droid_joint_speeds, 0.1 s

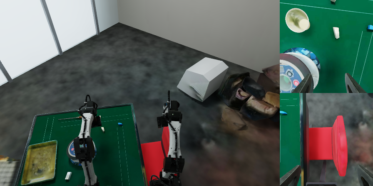R joints -13 77 99 -84 -6 -11, 276 -273 306, 47 0 -88, -1 -100 -1, 94. L joints -3 108 104 -72 0 -10, 409 210 177, 25 -1 -97, 12 -99 4, 56. Camera -439 4 1328, 70 -10 -71, -14 -99 0

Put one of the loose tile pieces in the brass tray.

[0.00, 0.00, 0.00, 0.00, 0.00, 0.00, 0.00, -0.09, 0.58, 0.50, -0.08, 0.00, -0.23, 0.40]
